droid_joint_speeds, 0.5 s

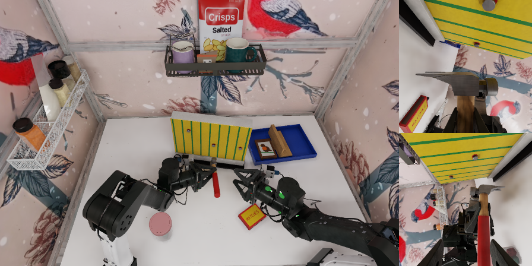R joints 35 71 18 45 -14 94, 278 -65 186, 65 74 -14, -18 -2 -98, 56. L joints -27 104 36 57 40 -94, 333 11 136, 38 -91 -16, 25 -7 97, 18. Camera -121 64 888, 65 0 -76, -2 -100 -1

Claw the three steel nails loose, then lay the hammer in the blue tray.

[0.00, 0.00, 0.00, 0.00, 0.00, 0.00, 0.42, 0.00, 0.00, -0.01, 0.01, 0.00, 0.01, 1.00]
